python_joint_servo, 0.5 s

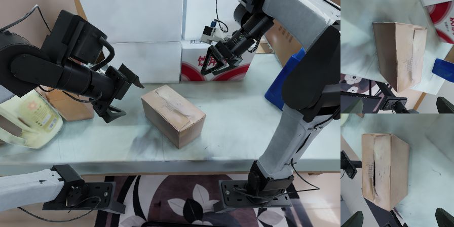R joints 5 107 110 -94 -36 -35, 324 -151 236, -7 59 -81, 61 -61 -50, 91. L joints -38 62 67 -59 7 -82, 203 93 241, 39 -46 -80, 53 -60 60, 91. Camera -87 -17 557, 60 0 -80, -1 -100 -1
right.servo_j([0.089, 1.869, 1.915, -1.643, -0.632, -0.606])
right.gripper.move(0.091)
left.servo_j([-0.668, 1.078, 1.165, -1.028, 0.120, -1.430])
left.gripper.move(0.091)

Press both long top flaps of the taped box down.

finish()
